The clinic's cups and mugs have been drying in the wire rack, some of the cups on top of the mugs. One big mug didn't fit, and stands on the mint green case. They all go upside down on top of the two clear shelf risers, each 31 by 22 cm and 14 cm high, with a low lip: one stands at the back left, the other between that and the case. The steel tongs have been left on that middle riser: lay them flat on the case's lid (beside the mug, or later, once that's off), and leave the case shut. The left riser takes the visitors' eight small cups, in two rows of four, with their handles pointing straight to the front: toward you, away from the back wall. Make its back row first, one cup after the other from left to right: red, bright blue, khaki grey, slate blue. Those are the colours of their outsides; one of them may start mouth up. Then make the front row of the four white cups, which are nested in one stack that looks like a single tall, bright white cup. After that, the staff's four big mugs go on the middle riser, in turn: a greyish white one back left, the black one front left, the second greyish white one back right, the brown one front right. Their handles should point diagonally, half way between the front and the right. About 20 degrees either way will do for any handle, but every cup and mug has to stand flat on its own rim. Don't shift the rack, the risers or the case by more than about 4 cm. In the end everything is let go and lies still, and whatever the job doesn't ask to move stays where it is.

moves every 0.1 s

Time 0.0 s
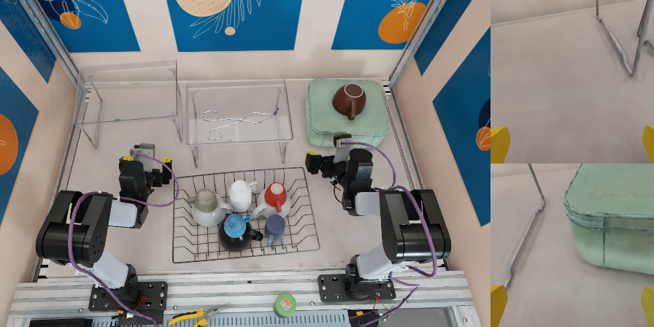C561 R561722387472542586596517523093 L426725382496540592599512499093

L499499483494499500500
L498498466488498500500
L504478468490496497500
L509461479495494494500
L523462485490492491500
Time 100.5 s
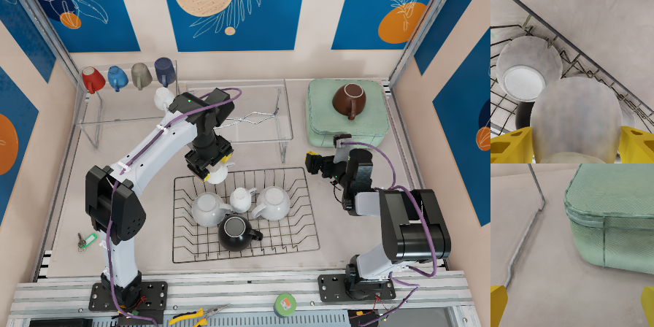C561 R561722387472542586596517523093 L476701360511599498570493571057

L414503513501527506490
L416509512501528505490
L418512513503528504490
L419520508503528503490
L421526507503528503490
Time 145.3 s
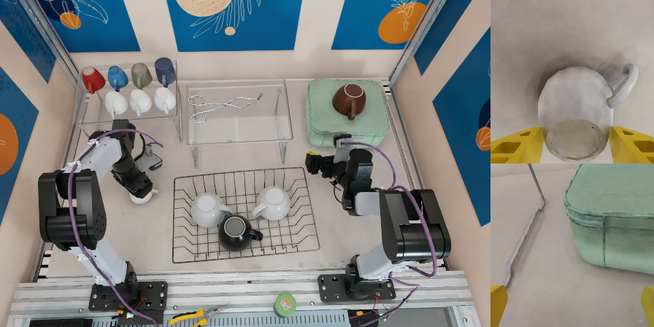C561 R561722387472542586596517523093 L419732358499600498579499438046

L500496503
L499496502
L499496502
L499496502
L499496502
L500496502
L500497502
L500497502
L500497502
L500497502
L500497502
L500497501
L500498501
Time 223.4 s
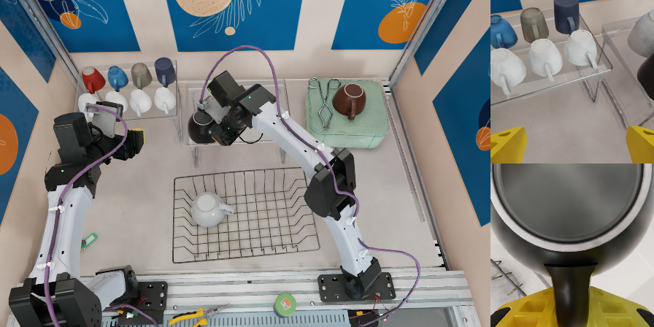C561 R484700385466590526561500579015 L424678376520550584597499477070

R500498500
hold
R504505498498501498530
R508513496496502496530
R508512496496502496524
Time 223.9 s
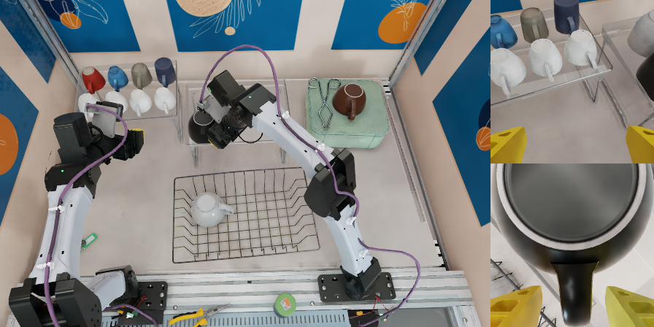C561 R483699385466590527561500579043 L424678376520550584597499477070

R509512495496502495500
R511509493494502494500
R513506491493502493500
R515503490492501492500
R517509489491501491500
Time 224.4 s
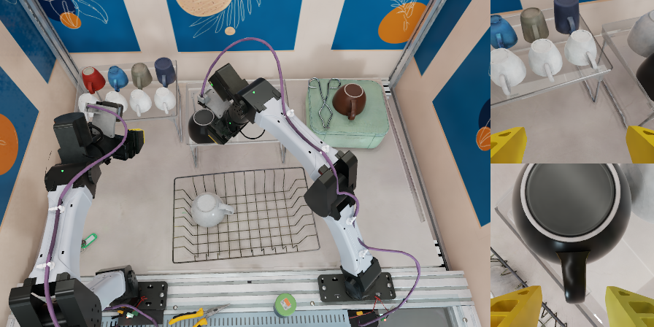C561 R484692385465589528562499579044 L424678376520550584597499477070

R518510487490501490500
R519509486489500490500
R510497485494495496500
R503488484499490502500
R492502472502479506500
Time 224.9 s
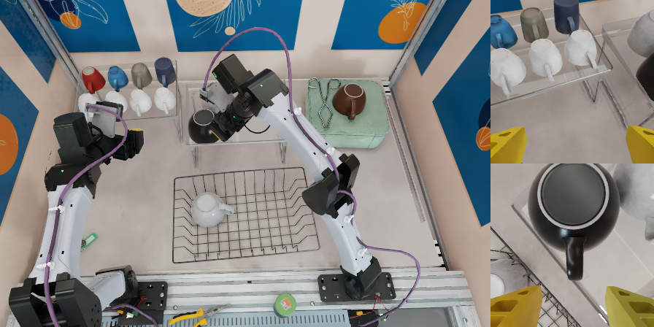C561 R486685382463589526558501581044 L424678376520550584597499477070

R484507463507471511500
R489520451509467514507
R493530447511467516507
R501543441509469514507
R506549438508471512500
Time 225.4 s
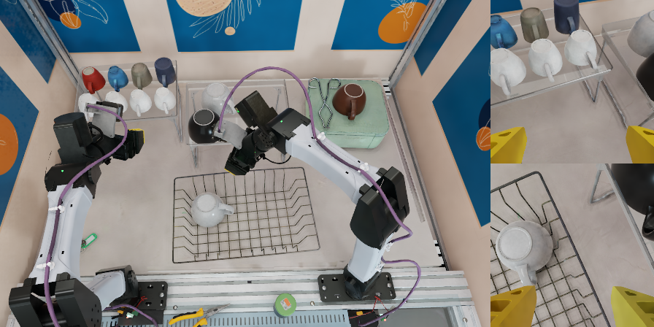C561 R492697362447584514529503596052 L424678376520550584597499477070

R510550441507475511500
R514549442506478510500
R510540455505484508500
R506534467504489506500
R495529481502493503500
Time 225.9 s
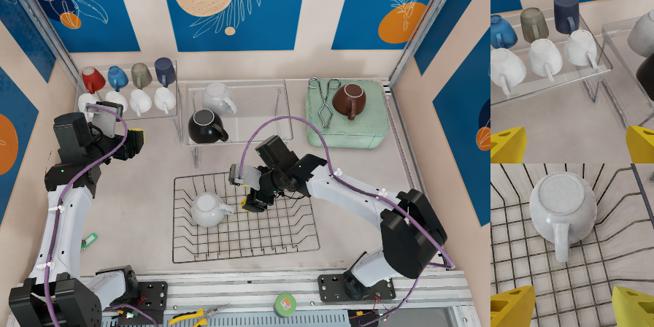C561 R499713345439579507511499599053 L424678376520550584597499477070

R491532487499496500500
R492526489498497499500
R497527489496498497500
R503528488495499495500
R504527487495499495500
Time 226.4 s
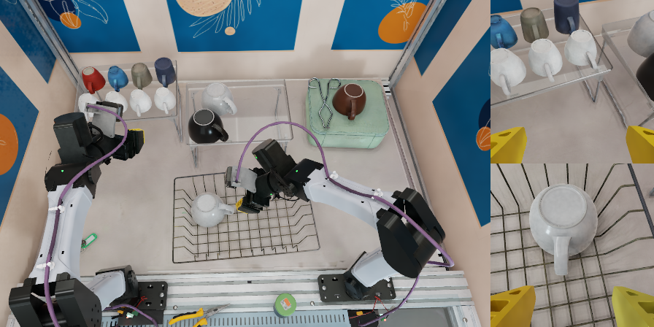C561 R496713345435576509508496600053 L424678376520550584597499477070

R505527487494499495500
R505528487494499494500
R506524488495500495500
R504514492497500497500
R502505497
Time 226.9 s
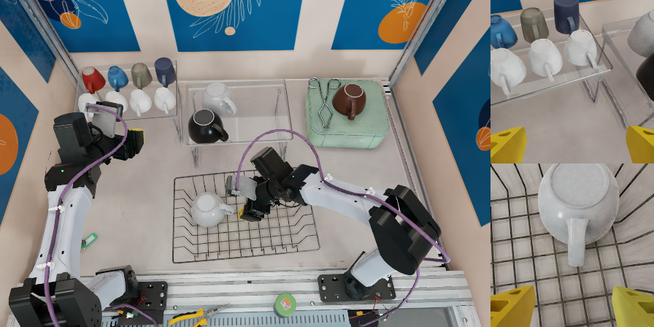C561 R497720341439579504507500600053 L424678376520550584597499477070

hold
R500499502
hold
hold
R496506503501502500500
R491513505501504500500
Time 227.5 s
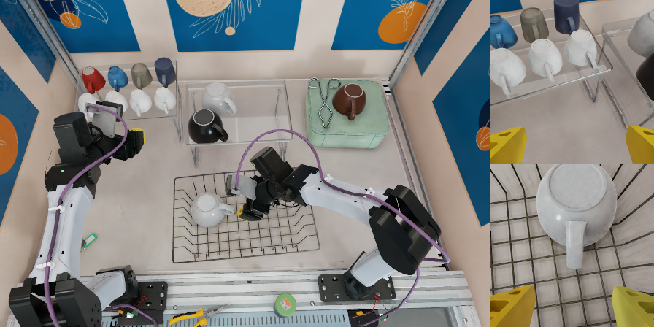C561 R496721342438578505508500600053 L424678376520550584597499477070

R489518505501504500500
R490520504500504499500
R491516504501503499500
R490513505502503500500
R490513504
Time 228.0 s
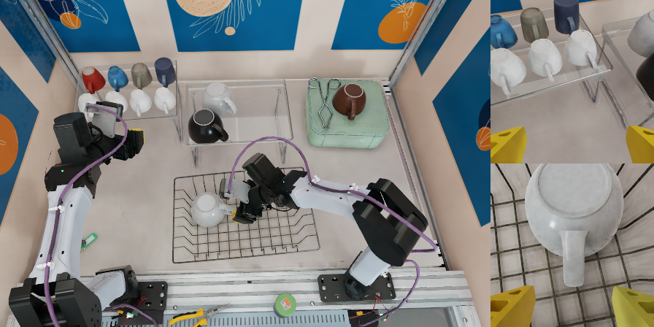C561 R492727342439579506510500599053 L424678376520550584597499477070

R490514504
R489513505
R488510505501501501500
R490509504501500500500
R491508502501499500500
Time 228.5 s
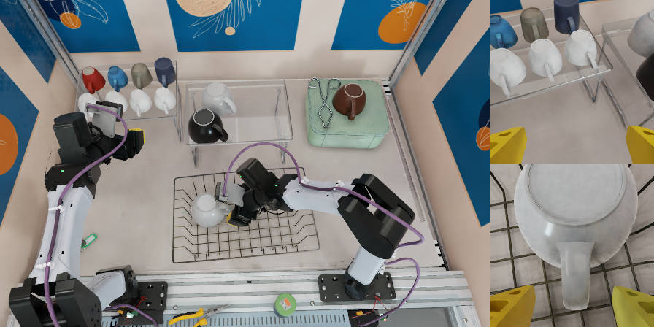C561 R489732342439579506511501599053 L424678376520550584597499477070

R493504503
R494501504
R495498505
R495497505
R496497504
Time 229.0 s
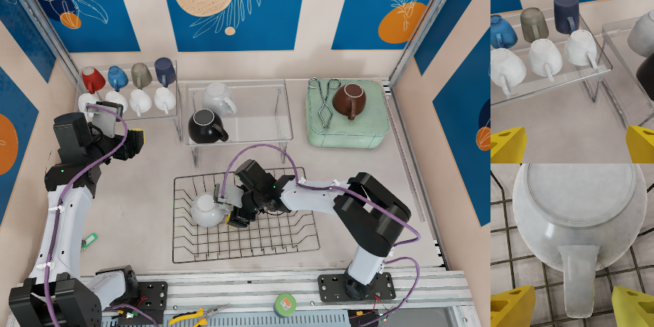C561 R488734341439579505510501599053 L424678376520550584597499477070

R496497504
R496497504
R496497504
R497496504
R497496503
R498497502
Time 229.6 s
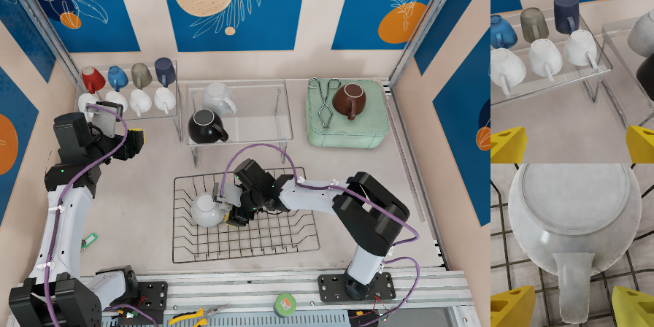C561 R487733342439579506510500599053 L424678376520550584597499477070

hold
hold
hold
hold
R501501499500500500460
R501501499500500500460
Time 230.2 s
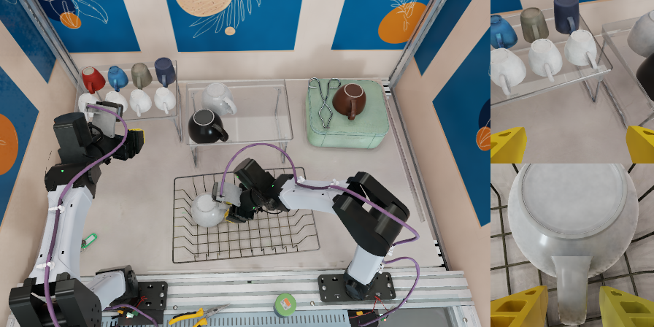C561 R487733343439579507510500599026 L424678376520550584597499477070

R501500500500500500465
R501501499500500500483
R501501499499500500484
R501501499499500500484
R497493501501499502490
R493485503502499505490
R492472503503499506490
R491459503503499507490
R491450503503499507490
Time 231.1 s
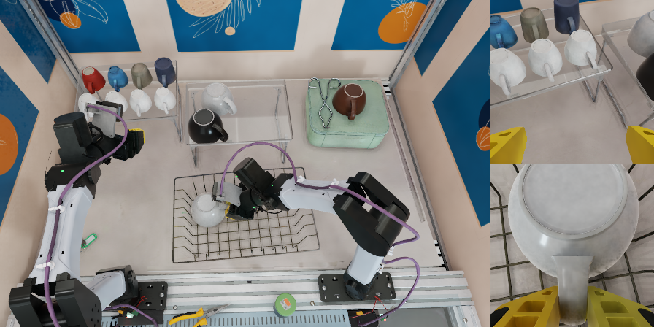C561 R487732343440580506510500599016 L424678376520550584597499477070

R492442502503499507490
R488442504505498510490
R487446505505498511490
R490465503504498508490
R494478500502498506490
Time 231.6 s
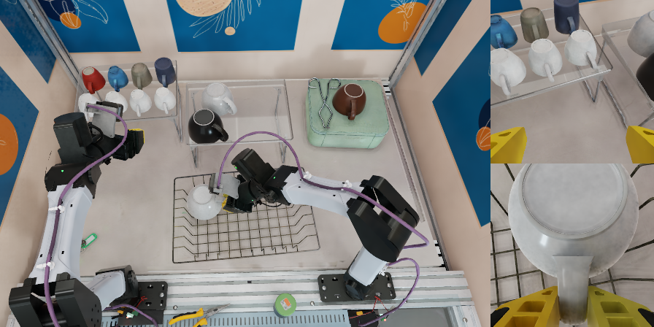C561 R485722344438578508510498599016 L424678376520550584597499477070

R494480500502498506490
R494478501502499506490
R493478501502498506490
R493478501502498506490
R493477501503498507490
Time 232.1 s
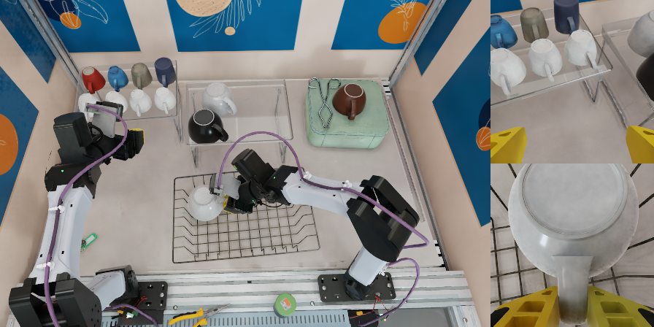C561 R486723344438578507510499599016 L424678376520550584597499477070

R492477502503499507490
R492476502503499507490
R492477502503498507490
R498460506502501506490
R506448508500504504490
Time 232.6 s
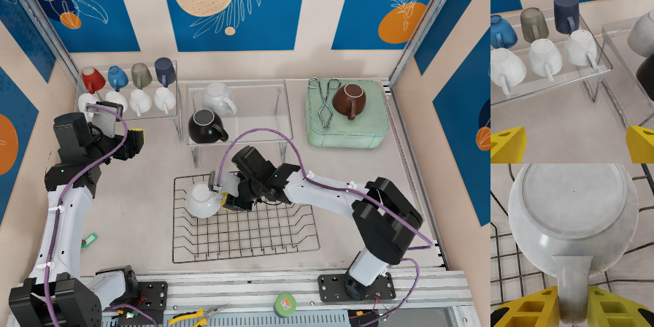C561 R485716345436576509510497599016 L424678376520550584597499477070

R512437516498507501490
R517437522496510499490
R521450534493513496490
R524465539491515493490
R528472544490516492490
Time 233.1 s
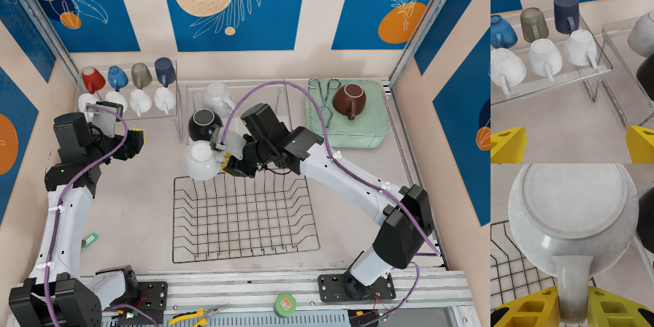C561 R488684358432571521523493597016 L424678376520550584597499477070

R529478548490517492490
R535485553490519492490
R539487556490520493490
R544494561491521493490
R547502564491521493490
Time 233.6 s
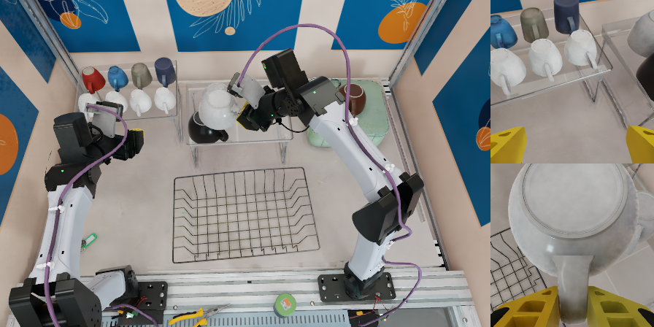C561 R499666381438571534543494590016 L424678376520550584597499477070

R551517565491521493490
R554528566490521493490
R554542562490519493490
R552550560491516493490
R541557550492512494490
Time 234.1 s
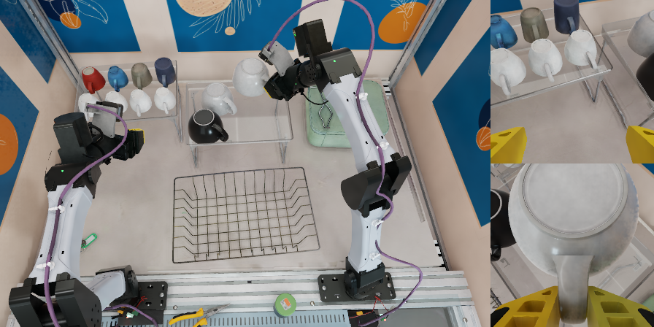C561 R518669405449574544563497578016 L424678376520550584597499477070

R530559543494508495490
R517557526494504496490
R508558515494502497490
R504549509494501497490
R504532508497501498490
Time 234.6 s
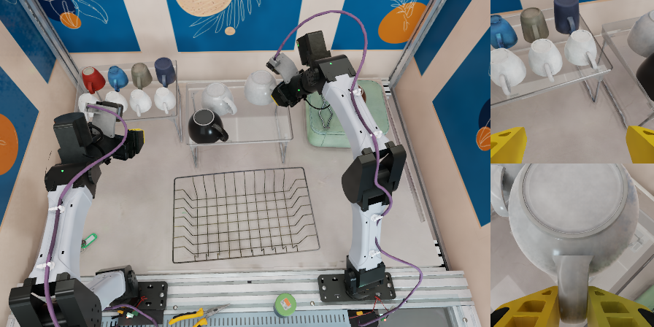C561 R523685410454580539566502575016 L424678376520550584597499477070

R504514510
R504512510
R504514507
R505515506
R505514505
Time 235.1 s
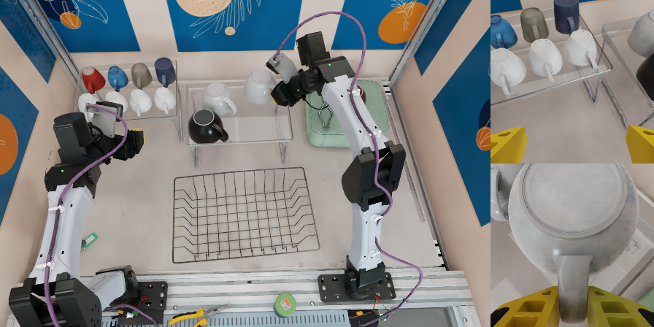C561 R523686411453579541566501575016 L424678376520550584597499477070

R505511504
R503507503
R502507502
R500506501
R500505500
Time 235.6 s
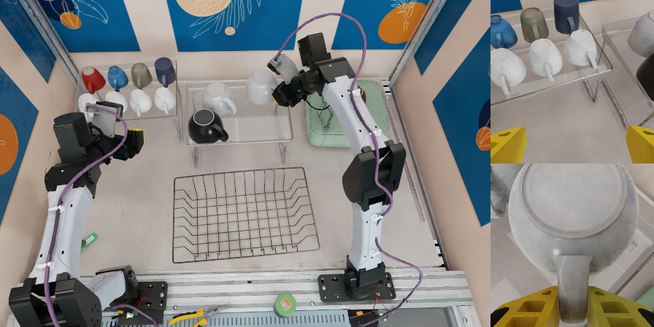C561 R524687412454579541567500574016 L424678376520550584597499477070

R500504500
R500504500
R500504500
R500504500
R500504500
R500503500
R500502500
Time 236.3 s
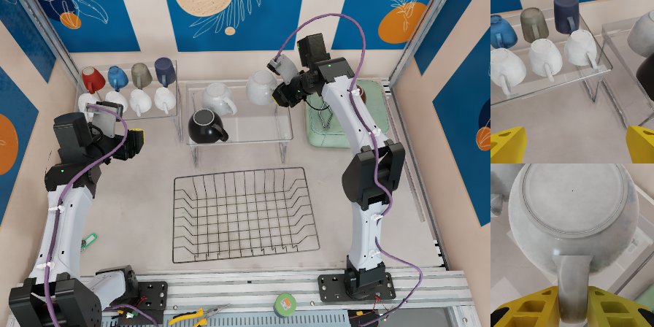C561 R524688413455579541567500574016 L424678376520550584597499477070

hold
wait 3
R500497502503500501490
R501496504507500502490
R501503504507500502490
R502503502507500502490
